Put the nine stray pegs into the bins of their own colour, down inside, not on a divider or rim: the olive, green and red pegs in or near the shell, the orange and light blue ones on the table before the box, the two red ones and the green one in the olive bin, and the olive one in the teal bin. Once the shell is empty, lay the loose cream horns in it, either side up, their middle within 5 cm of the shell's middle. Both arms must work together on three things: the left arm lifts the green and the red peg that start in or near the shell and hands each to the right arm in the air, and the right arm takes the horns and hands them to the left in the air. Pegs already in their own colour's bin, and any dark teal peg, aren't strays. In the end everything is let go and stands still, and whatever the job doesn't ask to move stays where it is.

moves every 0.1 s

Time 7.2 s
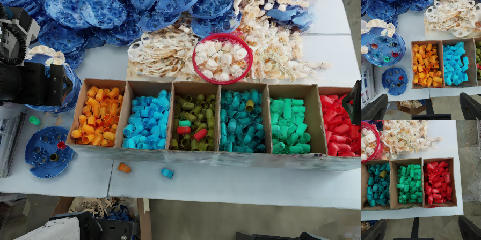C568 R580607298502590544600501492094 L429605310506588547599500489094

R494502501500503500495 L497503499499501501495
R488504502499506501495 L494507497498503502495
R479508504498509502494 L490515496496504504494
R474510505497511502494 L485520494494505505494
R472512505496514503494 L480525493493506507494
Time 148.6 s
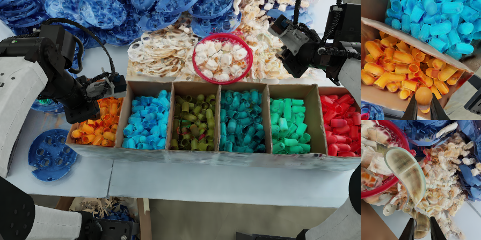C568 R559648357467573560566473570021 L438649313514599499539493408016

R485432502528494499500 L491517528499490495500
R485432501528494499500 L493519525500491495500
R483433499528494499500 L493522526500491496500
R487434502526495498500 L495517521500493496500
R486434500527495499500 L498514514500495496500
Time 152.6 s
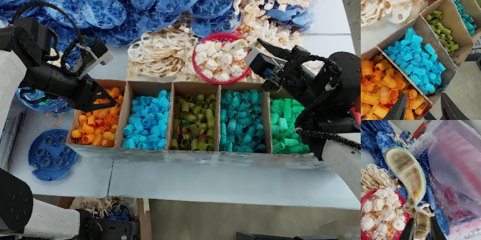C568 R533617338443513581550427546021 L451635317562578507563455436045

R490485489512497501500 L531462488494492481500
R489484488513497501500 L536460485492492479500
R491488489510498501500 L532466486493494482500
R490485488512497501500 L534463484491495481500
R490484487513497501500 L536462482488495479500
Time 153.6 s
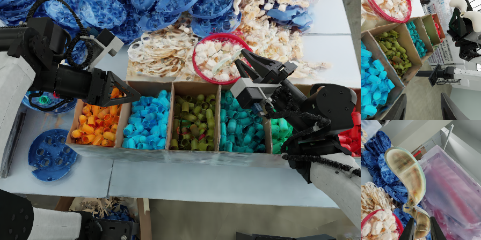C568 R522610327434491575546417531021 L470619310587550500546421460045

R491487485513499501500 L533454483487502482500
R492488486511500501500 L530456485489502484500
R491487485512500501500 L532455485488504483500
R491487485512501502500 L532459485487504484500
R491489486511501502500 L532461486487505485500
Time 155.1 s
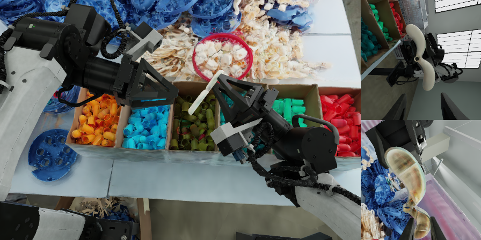C568 R509605309425472560544411513021 L492601300595523480520404482045

R503502504499505502500 L510492498501503496500
R505501507499506502500 L507492498501502496500
R506501508498506502500 L506493498501502496500
R506501509498506502500 L505493498501502496500
R506502509498506502500 L505493498501502496500
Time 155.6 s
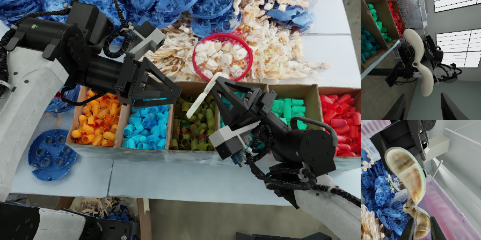C568 R509605308424472559544411513021 L493601301595523480519404482045

R506502509498506502500 L505493497501502496500
R506502508498505502500 L504494498501502497500
R504503507498504501500 L503496499
R502503505498502501500 L501497500
R501503503 L501498501
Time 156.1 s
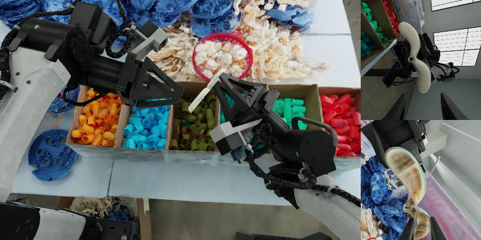C568 R510604310428470563546412511021 L494600300595520478516403482045

R500504502
R499504502
R499504501
R499503501
R499502501
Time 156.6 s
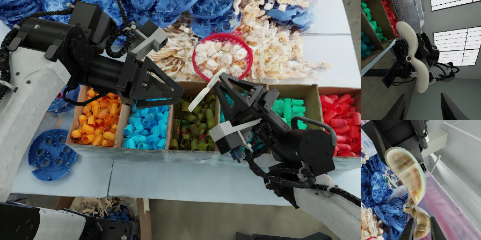C568 R510605310428471563546412511021 L494600300596520478516403481045

hold
hold
hold
hold
hold
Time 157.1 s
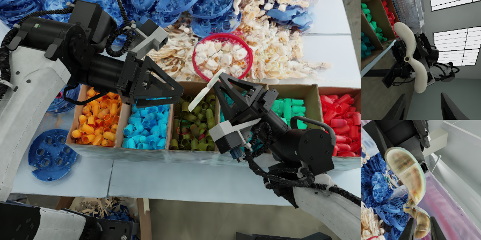C568 R510605311428471564546412512021 L494599300596520478515403481045

L503501502
L506501503501499500500
L511502503
L513504501
L512504497
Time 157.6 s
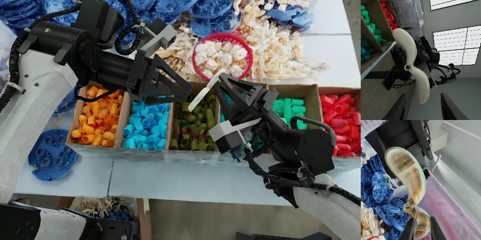C568 R510605311428471564546412512021 L498601301595519477514403481045

L510501496
L509499496502497501500
L507501496502497501500
L505502498501497502500
L504503499501497503500
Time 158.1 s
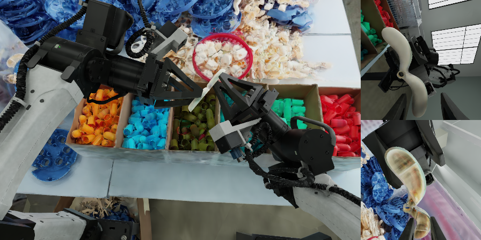C568 R510605311428471564546412512021 L502600300595517476512403481045

L504505498501497503500
L503506496501497503500
L502507496501497503500
L501505496502496503500
L500504496502496503500
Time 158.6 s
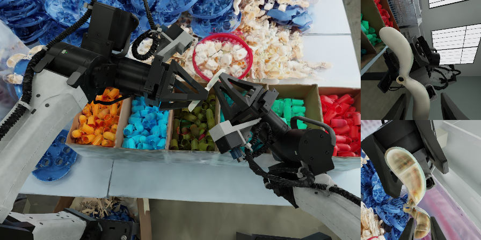C568 R510605311428471564546412512021 L504601299595517475513403481045

L499503497502496503495
L498502499502497503495
L497503499502497503494
L497503499501497503494
L497503499501497503494
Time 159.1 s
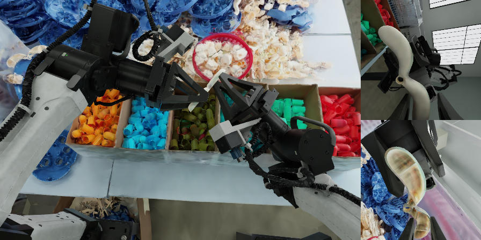C568 R510605311428471564546412512021 L505601299595518476514403481035

L497503499501497502494
L497502498501498502494
L498502499500498501494
L500502501500499500494
L500501501499500500494
